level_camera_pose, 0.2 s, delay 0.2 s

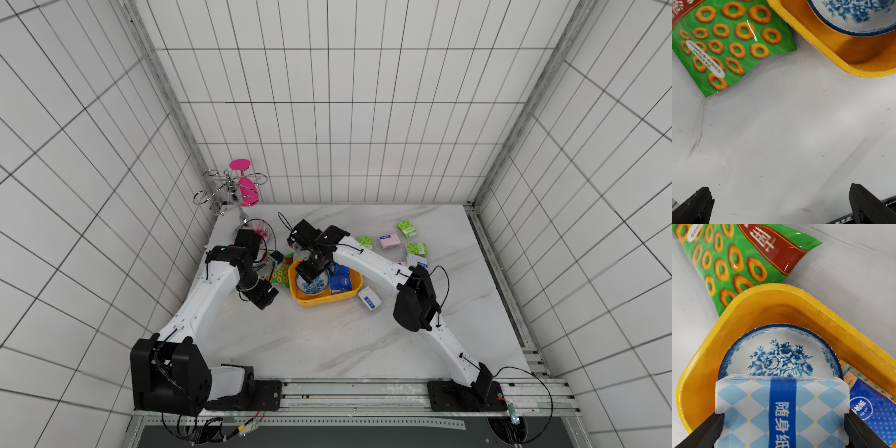R -83 779 459, -26 94 22, 66 0 75, 69. L -236 748 367, 0 99 16, 79 10 -60, 93. Camera 890, 0 76 65, 100 1 0
R479695365474594522566500575069 L441687342500599516579510440093

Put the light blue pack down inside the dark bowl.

R477698364474594522565500576065
